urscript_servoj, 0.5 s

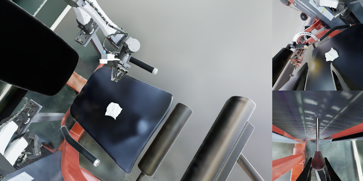R joints -33 129 10 43 39 46, 89 -512 -42, -17 -63 -75, -97 -2 24, 28. L joints -5 98 50 26 75 81, 359 134 265, 16 -98 -10, -53 0 -85, 55. Camera 540 49 1072, -7 11 -99, 84 54 0
servoj([-0.5744, 2.2452, 0.1815, 0.7484, 0.6736, 0.7955]) # right
rq_move(179) # right
servoj([-0.0920, 1.7189, 0.8719, 0.4461, 1.3031, 1.4074]) # left
rq_move(105) # left

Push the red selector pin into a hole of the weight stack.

servoj([-0.7750, 2.2603, 0.1555, 1.0057, 0.5089, 0.5647]) # right
rq_move(255) # right
rq_move(103) # left
